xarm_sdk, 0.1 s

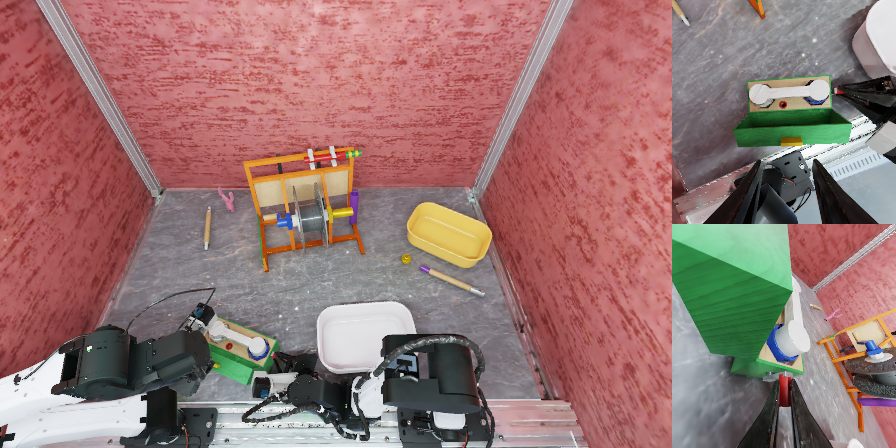R 129 70 65, 64 68 -35, 66 -26 70, 11. L 90 214 178, 39 -14 -91, -41 -91 -4, 50. Camera -131 -60 883, 63 -1 -77, -1 -100 0
right.set_servo_cartesian([129.2, 70.2, 64.8, 116.4, -38.4, 119.5])
right.set_gripper_position(103)
left.set_servo_cartesian([90.1, 213.5, 178.4, -177.3, -24.6, -25.6])
left.set_gripper_position(460)

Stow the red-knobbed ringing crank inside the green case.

right.set_servo_cartesian([127.9, 64.4, 54.2, 117.9, -36.1, 119.1])
right.set_gripper_position(0)
left.set_servo_cartesian([92.3, 209.4, 180.9, -178.3, -25.7, -25.0])
left.set_gripper_position(457)
